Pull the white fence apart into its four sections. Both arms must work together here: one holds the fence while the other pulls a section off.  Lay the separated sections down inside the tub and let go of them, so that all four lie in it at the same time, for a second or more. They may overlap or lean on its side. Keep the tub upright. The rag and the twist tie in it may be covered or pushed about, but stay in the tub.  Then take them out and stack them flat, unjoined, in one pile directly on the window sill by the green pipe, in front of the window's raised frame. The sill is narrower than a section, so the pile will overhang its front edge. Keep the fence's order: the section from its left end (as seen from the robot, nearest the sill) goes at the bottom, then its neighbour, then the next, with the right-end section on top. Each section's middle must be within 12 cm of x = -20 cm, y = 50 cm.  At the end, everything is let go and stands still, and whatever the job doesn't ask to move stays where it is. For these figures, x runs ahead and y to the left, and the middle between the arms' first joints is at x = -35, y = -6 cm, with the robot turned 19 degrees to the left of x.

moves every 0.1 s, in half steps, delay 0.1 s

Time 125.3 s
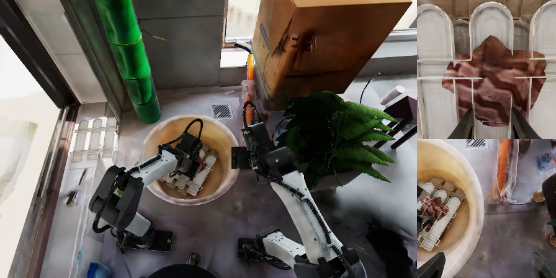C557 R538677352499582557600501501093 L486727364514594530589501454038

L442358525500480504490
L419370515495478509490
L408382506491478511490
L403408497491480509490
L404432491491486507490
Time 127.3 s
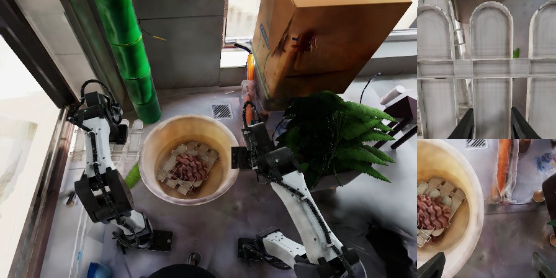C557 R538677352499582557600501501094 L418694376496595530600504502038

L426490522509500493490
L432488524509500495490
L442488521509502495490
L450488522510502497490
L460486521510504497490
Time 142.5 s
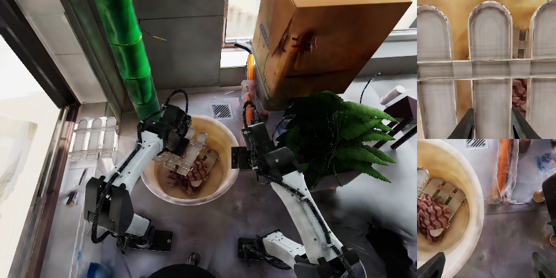C557 R538677352499582557600501501094 L475700374514593534591501458038

L407454482490484503490
L412458486494490501490
L415458492500494500490
L417458495502496498490
L421460497504496496490
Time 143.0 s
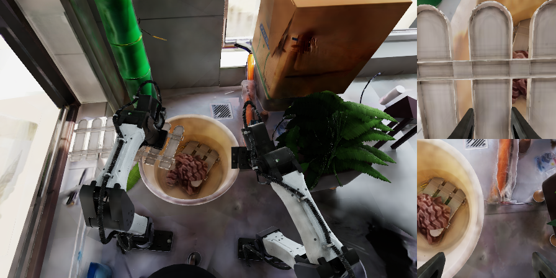C557 R538677352499582557600501501094 L455694373506595530597502475038

L424462501505498493490
L426466502505498493490
L426474504505498493490
L426480508503498494490
L425484511503498494490
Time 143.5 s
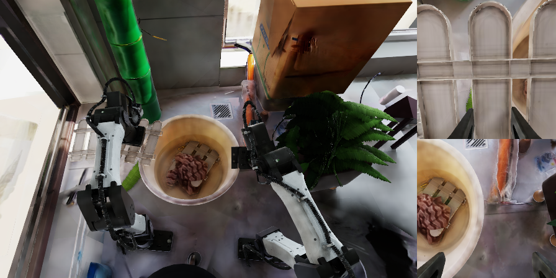C557 R538677352499582557600501501094 L436690374502595532599502486038

L425486515503496494490
L425486515506496495490
L425486517506496495490
L423486517507494495490
L422486521507494495490
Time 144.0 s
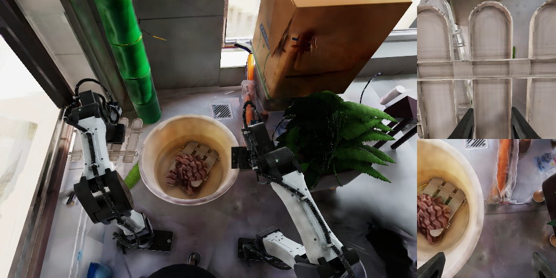C557 R538677352499582557600501501094 L418691375499595532600502497038

L424488521507494495490
L430488522510494497490
L440490519510496497490
L448488520510498497490
L456484523512500499490
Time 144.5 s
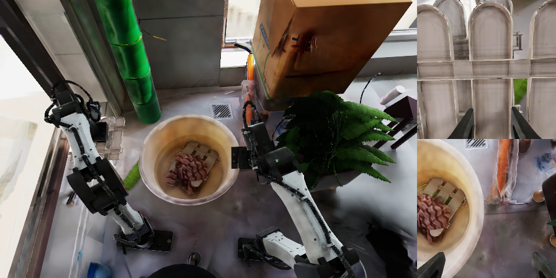C557 R538677352499582557600501501094 L403692377497595531600501507038

L464484522512500499490
L470484520512502499490
L472482521512502499490
L474482521512502499490
L476484521510502499490
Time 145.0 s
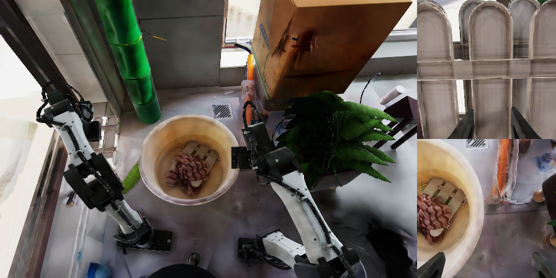C557 R538677352499582557600501501094 L397693378496595531599501512038

L478484519510504499490
L476484519510502499490
L482484516510504499490
L488484515510504499490
L493484513510506499490
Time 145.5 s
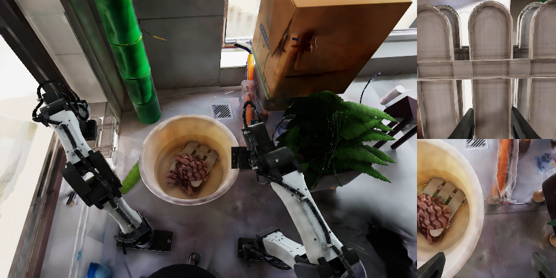C557 R538677352499582557600501501094 L393693379495595531599501514038

L493484513510506499490
L493484513510506499490
L493484513510506499490
L496484515510506499490
L496484515510506499490
L495486513510504499490
L495488513508504499490
L495488511508504499490
